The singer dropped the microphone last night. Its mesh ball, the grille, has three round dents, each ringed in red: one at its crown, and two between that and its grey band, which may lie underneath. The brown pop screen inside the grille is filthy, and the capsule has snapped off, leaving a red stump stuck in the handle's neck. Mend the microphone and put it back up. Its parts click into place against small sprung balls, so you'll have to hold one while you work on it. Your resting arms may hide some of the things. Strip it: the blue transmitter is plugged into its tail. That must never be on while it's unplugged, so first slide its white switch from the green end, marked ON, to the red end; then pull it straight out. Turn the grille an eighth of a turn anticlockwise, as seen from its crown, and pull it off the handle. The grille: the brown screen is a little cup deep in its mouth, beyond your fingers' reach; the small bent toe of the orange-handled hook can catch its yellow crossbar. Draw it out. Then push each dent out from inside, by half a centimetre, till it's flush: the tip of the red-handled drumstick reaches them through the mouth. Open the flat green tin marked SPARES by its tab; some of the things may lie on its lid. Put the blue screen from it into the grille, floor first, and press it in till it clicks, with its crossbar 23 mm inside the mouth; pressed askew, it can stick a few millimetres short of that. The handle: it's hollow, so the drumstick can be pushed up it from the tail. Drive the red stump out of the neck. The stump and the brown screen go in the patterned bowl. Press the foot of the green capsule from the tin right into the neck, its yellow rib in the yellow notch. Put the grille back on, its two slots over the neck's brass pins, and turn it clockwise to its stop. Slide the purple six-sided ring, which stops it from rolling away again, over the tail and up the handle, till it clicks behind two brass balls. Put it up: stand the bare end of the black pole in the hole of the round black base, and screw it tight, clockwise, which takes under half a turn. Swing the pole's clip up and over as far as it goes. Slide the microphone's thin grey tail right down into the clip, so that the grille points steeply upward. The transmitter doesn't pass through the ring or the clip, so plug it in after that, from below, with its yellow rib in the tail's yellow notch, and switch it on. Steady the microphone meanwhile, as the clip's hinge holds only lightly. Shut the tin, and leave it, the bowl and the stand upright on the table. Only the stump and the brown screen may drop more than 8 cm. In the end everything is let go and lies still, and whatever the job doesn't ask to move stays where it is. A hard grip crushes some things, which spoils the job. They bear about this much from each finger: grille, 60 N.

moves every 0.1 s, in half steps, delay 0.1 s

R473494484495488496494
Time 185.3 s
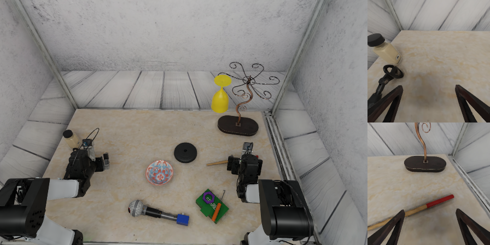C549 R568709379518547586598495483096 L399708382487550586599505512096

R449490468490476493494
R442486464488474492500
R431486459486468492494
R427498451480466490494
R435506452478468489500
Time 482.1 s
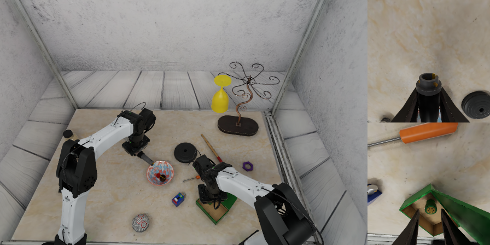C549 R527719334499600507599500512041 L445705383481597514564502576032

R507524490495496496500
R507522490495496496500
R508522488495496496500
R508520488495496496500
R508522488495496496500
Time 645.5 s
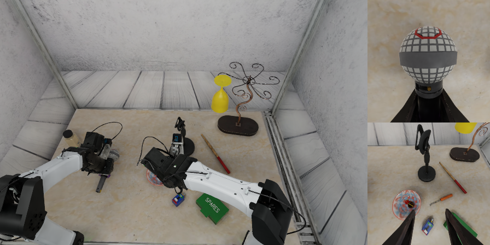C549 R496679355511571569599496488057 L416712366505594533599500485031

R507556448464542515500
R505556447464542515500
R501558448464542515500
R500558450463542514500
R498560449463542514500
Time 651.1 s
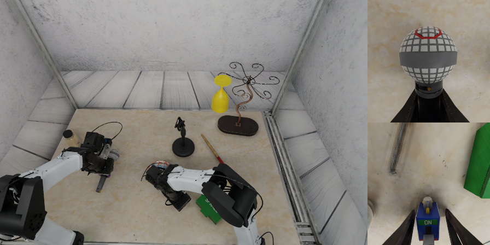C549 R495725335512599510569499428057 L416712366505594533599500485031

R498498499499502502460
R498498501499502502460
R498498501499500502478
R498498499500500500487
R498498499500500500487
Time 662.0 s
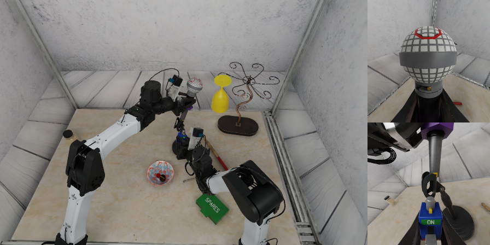C549 R496683389456507590583541537030 L510650413587518547549489413031

R500496500
L497506497
L493512496
L492520493
L488526490
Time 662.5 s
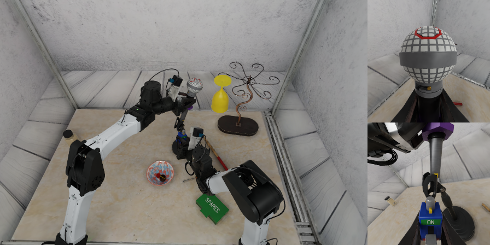C549 R496682389456506590583541538030 L510650414587516547549490413031

L485534487
L485540487493500504490
L484546489491500504490
L484554489488500505490
L484556491486498506490
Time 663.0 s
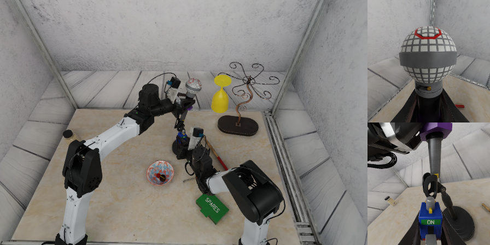C549 R496682389456506590583541538030 L509649412588510547548493412031

L483562493483498509490
L483568493481498509490
L483572493480498511490
L485572495480498511490
L486572498478498512490
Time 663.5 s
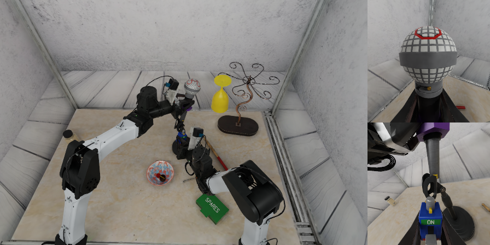C549 R496682389456506590583541538030 L509648411588507547548494412031

L486574498477498514490
L486574498475498514490
L486574498475498514490
L488574499475498514490
L492572500475498514490
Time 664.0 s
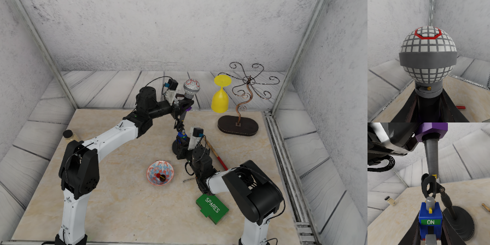C549 R496682389456506590583541538030 L508648411588507547548494412031

L492574500477498514490
L492572500477498514490
L492570500478498512490
L492576498478498512490
L490580497477498514490
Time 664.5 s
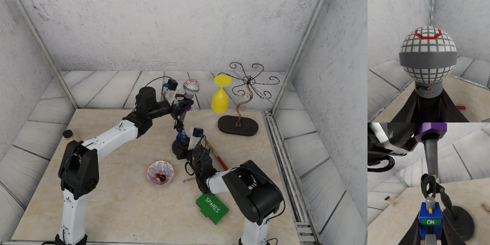C549 R496682389456506590583541538030 L508648410588506547548495412031

L488584497477498514490
L488590497475498514490
L488594497475498514490
L490600497475498515490
L490606499472498517490
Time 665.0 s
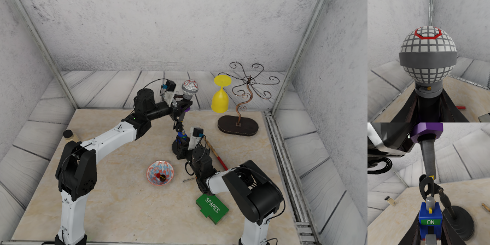C549 R496682389456506590583541538030 L507648409588504548548496412031

L490610499472498517490
L492612500470500518490
L500500500500500500490
L500500500
L500504500
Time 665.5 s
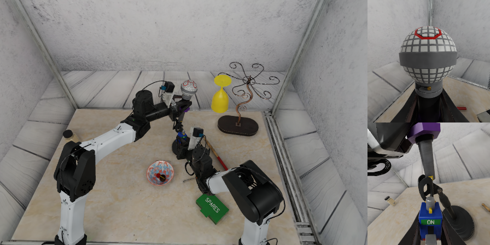C549 R496682389456506590583541538030 L506647408588502548548497412031

L500504500
L499510502
L499516502495498503490
L497522503493498502490
L497528503491498504490
L497532503491498504490
L495538503488496505490
L494544505486496506490
L494550505484496506490
L494556505481496507490
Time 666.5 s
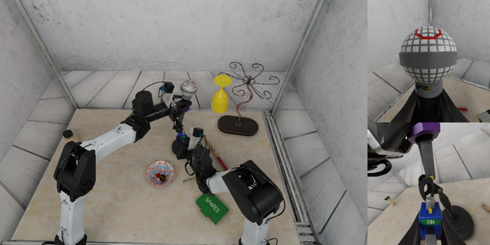C549 R496682389456506590583541538030 L506647408588500548548498412031

L493560504479496508490
L492566506476496510490
L492572506476496512490
L492578506473494513490
L500500500500500500490
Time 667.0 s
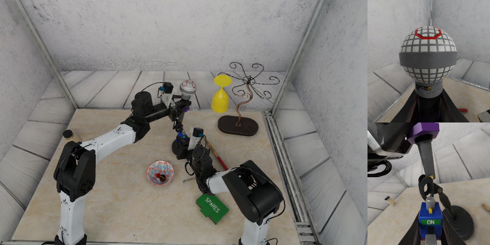C549 R496682389456506590583541538030 L505647408588499548548498412031

hold
L500504500
L499504502
L499510502496498501490
L499516504493498502490
L497522503493498504490
L497528503491498504490
L497534503488498505490
L496540505486496504490
L496546505484496506490
L496550505483496508490
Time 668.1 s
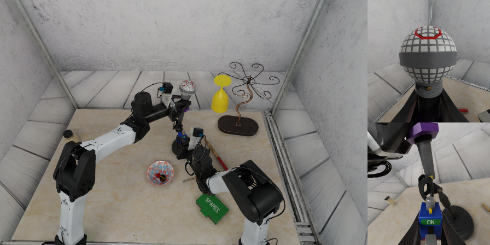C549 R496682389456506590583541538030 L505647408588498548548498412031

L496556505481496509490
L494562505478496510490
L494568507476496510490
L494574507474496511490
L494580507471496512490
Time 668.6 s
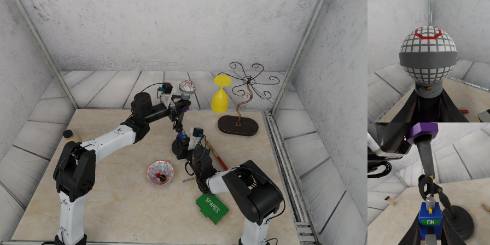C549 R496682389456506590583541538030 L505647408587497549548498413031

L494584507471494512490
L494590507469494514490
L494596507468494516490
L500500500500500500490
hold
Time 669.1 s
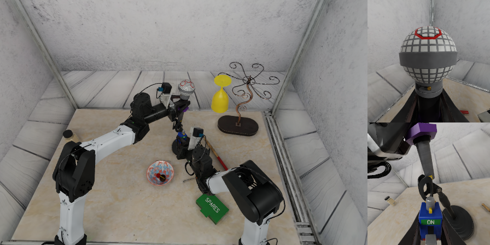C549 R496682389456506590583541538030 L504647408587497550550497413031

L500506500
L499506502
L505502504495500503490
L512498503493500504490
L515494506492500506490
L516490509492500506490
L520486510492502506490
L520482510494502507490
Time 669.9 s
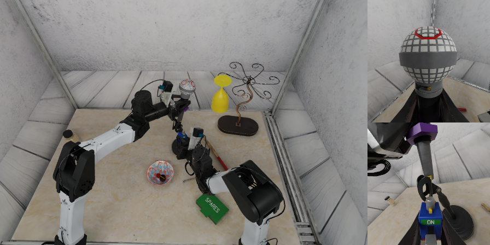C549 R496682389456506590583541538030 L505647410587502550550494413031

L522480509494502507490
L521476506496502507490
L521474506496502507490
L524470505498502506490
L524468503498502506490
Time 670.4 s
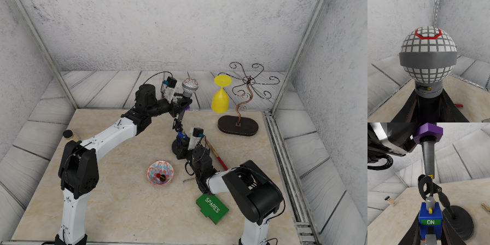C549 R496682389456506590583541538030 L507649413586513549550489414031

L523468500500502506490
L520466502500502506490
L520466502501502504490
L518466501
L515468498508502500490
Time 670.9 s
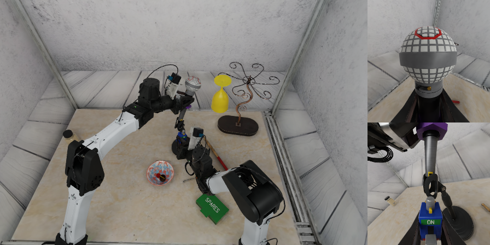C549 R496682389456506590583541538030 L509649414586522547551485415031

L514466496511502497490
L514458496514502496490
L516450496516502494490
L515448498517502492490
L511450499517502492490
